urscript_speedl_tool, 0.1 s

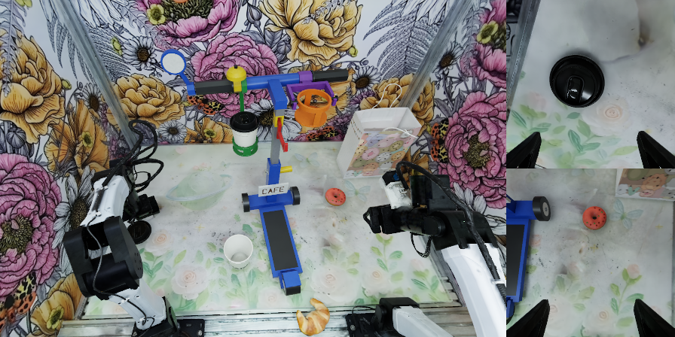R 353 624 353, -11 82 56, 98 1 18, 81. L -373 756 406, -12 99 4, 86 8 50, 93. Camera 860, 0 77 64, 100 0 0

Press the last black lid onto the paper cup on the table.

speedl(in_tool([0.000, 0.000, 0.000, 0.00, 0.00, 0.00]), a=5) # right
rq_move(34) # right
speedl(in_tool([0.030, -0.049, 0.038, -0.08, -0.15, -0.07]), a=5) # left
rq_move(0) # left
